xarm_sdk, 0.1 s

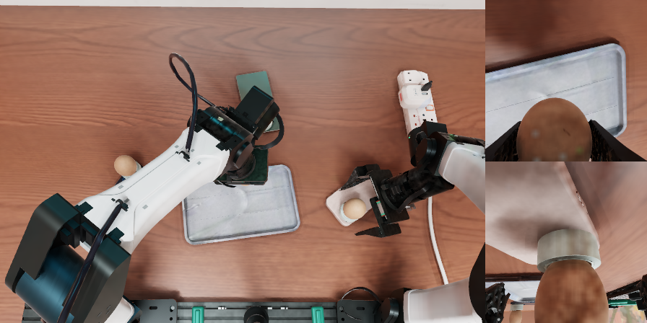R 212 -202 53, -14 55 -82, -97 -25 1, 95. L 273 23 95, 6 -20 -98, -6 -98 19, 43. Camera 64 35 785, 32 -1 -95, 0 -100 1
right.set_servo_cartesian([212.4, -201.8, 53.4, 179.6, 34.5, -75.8])
right.set_gripper_position(844)
left.set_servo_cartesian([273.4, 22.7, 94.5, 168.8, -4.3, -2.6])
left.set_gripper_position(380)

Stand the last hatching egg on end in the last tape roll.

right.set_gripper_position(849)
left.set_servo_cartesian([290.3, 30.5, 90.6, 171.2, -14.3, -9.9])
left.set_gripper_position(339)
